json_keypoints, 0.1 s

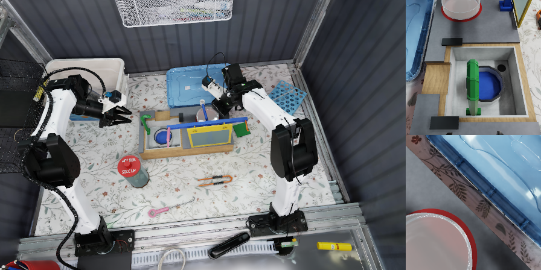R 449 -139 128, 40 36 -84, 70 -71 3, 25. L 397 192 186, -1 -81 -58, -100 1 0, 30. Camera -91 -49 923, 46 -3 -89, -10 -99 -2
{"right": {"points": [401.6, -182.0, 229.7, 433.6, -122.8, 127.8, 465.0, -154.7, 128.9]}, "left": {"points": [397.7, 289.5, 256.2, 371.9, 192.2, 186.3, 421.6, 191.7, 186.4]}}

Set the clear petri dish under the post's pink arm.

{"right": {"points": [408.7, -177.8, 210.4, 438.3, -119.7, 107.3, 469.2, -151.2, 107.8]}, "left": {"points": [397.7, 289.5, 256.2, 371.6, 192.2, 186.4, 421.9, 191.7, 186.4]}}
